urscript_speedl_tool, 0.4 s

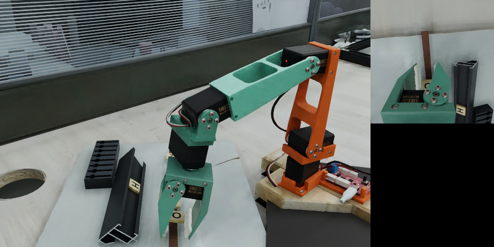R -17 257 302, -18 98 -5, -98 -18 3, 16. Camera 298, 0 42 91, 100 1 0

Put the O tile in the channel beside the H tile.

speedl(in_tool([-0.031, 0.015, -0.024, -0.39, 0.17, 0.54]), a=5)
rq_move(249)
